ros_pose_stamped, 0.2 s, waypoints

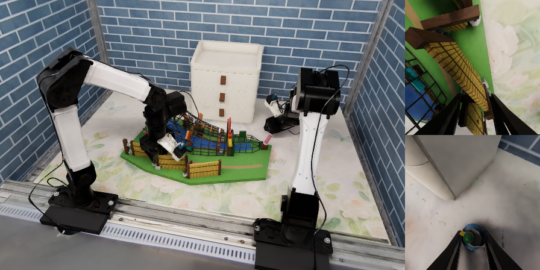R 507 -245 17, 56 42 -72, 62 -78 2, 38. L 201 130 61, 1 1 -100, -90 43 0, 52. Camera -467 -153 704, 77 15 -62, 20 -98 0
right_pose: {position: {x: 0.5073, y: -0.2453, z: 0.0169}, orientation: {x: -0.874, y: -0.308, z: -0.358, w: 0.115}}
right_gripper: {position: 0.0379}
left_pose: {position: {x: 0.2007, y: 0.1295, z: 0.0607}, orientation: {x: -0.533, y: 0.846, z: 0.002, w: 0.006}}
left_gripper: {position: 0.0520}

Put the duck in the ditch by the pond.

right_pose: {position: {x: 0.5075, y: -0.2453, z: 0.0169}, orientation: {x: -0.874, y: -0.308, z: -0.359, w: 0.115}}
right_gripper: {position: 0.0000}
left_pose: {position: {x: 0.1978, y: 0.1322, z: 0.0557}, orientation: {x: -0.533, y: 0.846, z: 0.010, w: 0.002}}
left_gripper: {position: 0.0166}
